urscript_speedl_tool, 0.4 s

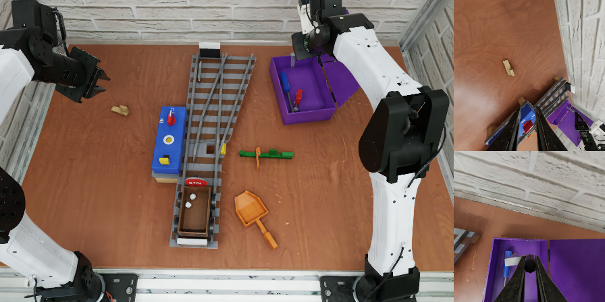R 219 589 612, 2 76 64, 97 -18 18, 15. L -293 551 451, 24 86 45, 47 -51 72, 22. Camera 716, 0 90 44, 100 0 0

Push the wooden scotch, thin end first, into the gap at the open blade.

speedl(in_tool([-0.016, -0.008, 0.030, 0.02, -0.07, -0.01]), a=5) # right
rq_move(255) # right
speedl(in_tool([0.070, 0.030, 0.079, 0.22, -0.12, -0.22]), a=5) # left
rq_move(183) # left
